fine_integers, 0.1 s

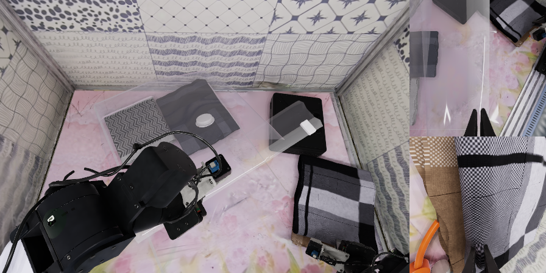R 153 -388 59, 52 -16 -84, 80 -23 55, 9. L 235 12 320, 28 -48 -83, -86 -50 0, 3. Camera 145 0 766, 44 0 -90, 1 -100 0
15254,-38783,5930,21107,15824,4648,873,23451,1232,31962,23912,-13740,7241,346

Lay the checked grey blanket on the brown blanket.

15283,-38845,6240,21084,15840,4657,2754,23429,1235,31937,23914,-13747,7221,0
